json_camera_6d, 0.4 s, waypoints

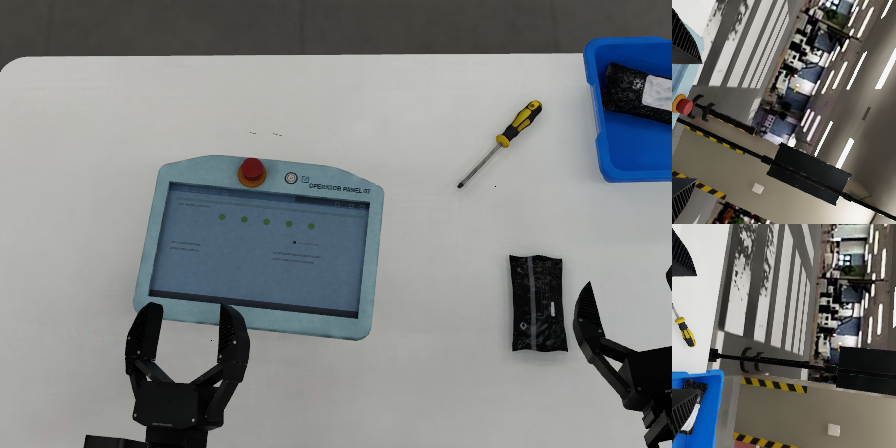R 311 52 898, -16 -86 48, 98 -19 -2, 86. L -158 79 923, 8 -97 23, 92 -2 -40, 89. Camera 1154, 0 -33 -94
{"right": {"position": [0.311, 0.052, 0.898], "rotation": [-0.104, -0.468, -0.877, 0.982, -0.188, -0.016], "gripper": 0.086}, "left": {"position": [-0.158, 0.079, 0.923], "rotation": [-0.389, -0.242, -0.889, 0.918, -0.021, -0.396], "gripper": 0.089}}

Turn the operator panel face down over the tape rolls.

{"right": {"position": [0.273, 0.050, 0.915], "rotation": [-0.128, -0.548, -0.826, 0.970, -0.243, 0.011], "gripper": 0.075}, "left": {"position": [-0.147, 0.106, 0.931], "rotation": [-0.624, -0.281, -0.729, 0.774, -0.095, -0.626], "gripper": 0.085}}
